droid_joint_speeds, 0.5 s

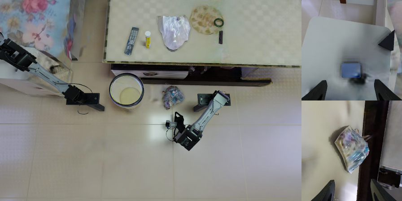R joints 141 187 92 -40 44 60, -67 -228 113, 84 22 -50, 50 6 86, 55. L joints 55 136 122 -49 -23 -38, 275 929 507, -8 57 -82, 99 13 -1, 73. Camera -222 -12 1409, 21 0 -98, 1 -100 0

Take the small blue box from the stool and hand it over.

[-0.27, 0.16, 0.16, 0.07, 0.07, -0.06, 0.41, 0.01, 0.04, -0.12, 0.16, 0.00, 0.03, 0.20]
